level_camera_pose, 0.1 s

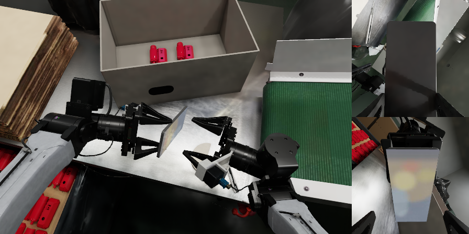R 39 490 194, -91 6 42, 20 -81 55, 95. L -28 471 196, 97 22 -4, 20 -81 55, 71. Camera 702, 0 89 46, 100 0 0
R510622299409506542520419555095 L493618299597522496520419555071

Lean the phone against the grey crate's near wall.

L493618299597523497521419555060
